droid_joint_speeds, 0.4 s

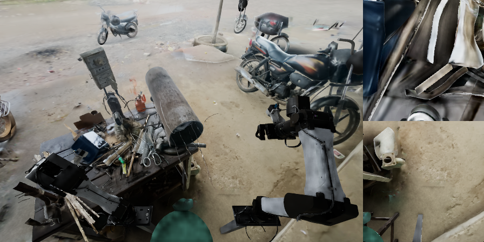R joints -12 77 97 -85 -7 -12, 273 -347 302, 44 3 -90, 3 -100 -2, 95. L joints 68 115 78 -59 39 93, 225 588 60, 55 -31 -77, -41 -91 7, 29. Camera -124 41 850, 66 1 -75, 0 -100 -2

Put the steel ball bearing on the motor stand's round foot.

[0.00, 0.00, 0.00, 0.00, 0.00, 0.00, 0.00, 0.00, 0.01, 0.01, -0.01, 0.00, 0.00, 0.77]
